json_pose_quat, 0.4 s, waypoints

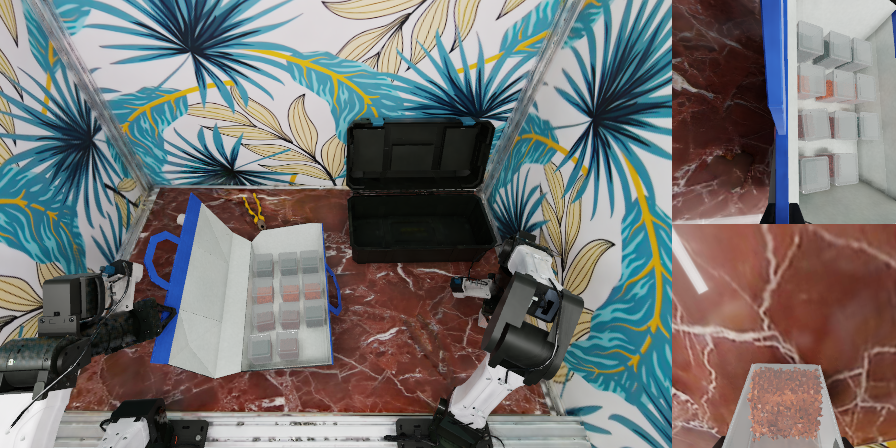R 267 -468 55, -6 -8 -100, 93 -36 -2, 50. L 176 248 245, 59 -34 -73, 7 -88 47, 5. Camera -111 -66 884, 62 -1 -78, 0 -100 1
{"right": {"position": [0.267, -0.468, 0.055], "rotation": [0.018, 0.823, 0.566, -0.046], "gripper": 0.050}, "left": {"position": [0.176, 0.248, 0.245], "rotation": [0.219, 0.923, 0.107, 0.297], "gripper": 0.005}}

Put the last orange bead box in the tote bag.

{"right": {"position": [0.263, -0.435, 0.146], "rotation": [0.020, 0.794, 0.607, -0.026], "gripper": 0.039}, "left": {"position": [0.177, 0.248, 0.245], "rotation": [0.219, 0.923, 0.108, 0.297], "gripper": 0.000}}
